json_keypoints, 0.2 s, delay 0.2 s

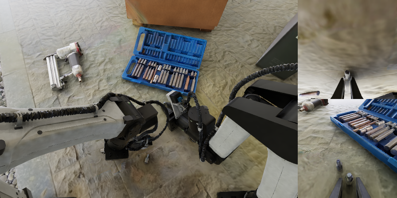R 329 -81 12, 77 52 -36, 56 -83 0, 21. L 172 114 14, -4 32 -95, -99 -10 0, 10. Camera 54 -5 549, 50 -2 -87, -3 -100 0
{"right": {"points": [236.3, -144.0, 54.9, 317.4, -64.2, 11.6, 340.5, -98.3, 11.5]}, "left": {"points": [176.4, 75.2, 127.6, 156.9, 112.4, 14.2, 187.0, 115.5, 14.1]}}

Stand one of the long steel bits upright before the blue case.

{"right": {"points": [201.1, -168.6, 81.8, 279.0, -91.6, 28.7, 301.9, -125.6, 28.8]}, "left": {"points": [179.1, 77.8, 158.4, 168.2, 106.9, 42.1, 188.1, 109.7, 42.7]}}
